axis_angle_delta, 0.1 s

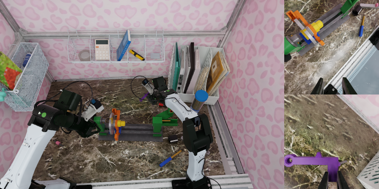R 498 -134 126, 57 25 -79, 62 -76 20, 15. L 213 137 301, 13 -48 -87, -67 -68 28, 29. Camera -88 -45 979, 57 -3 -82, -5 -100 0

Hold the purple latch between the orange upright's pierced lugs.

right position: -1.5 2.4 4.4; rotation: -0.04 -0.62 0.79 17.0; gripper: 0.0
left position: 0.0 0.0 0.0; rotation: -0.80 0.48 -0.36 0.1; gripper: 2.9
